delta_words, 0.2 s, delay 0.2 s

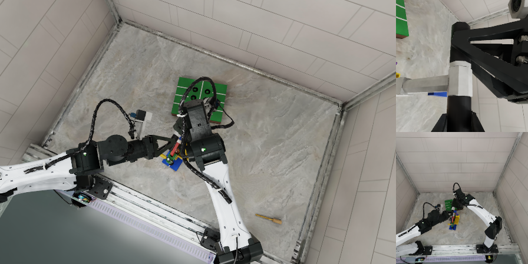R -40 739 229, -29 81 51, -71 -54 46, 21. L -87 738 166, 88 35 32, 43 -87 -24, 21. Camera 1012, 0 97 26, 100 0 0

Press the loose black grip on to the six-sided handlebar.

R right 4 away 3 cw 2 open 13 L right 1 up 1 near 2 cw 1 open 17
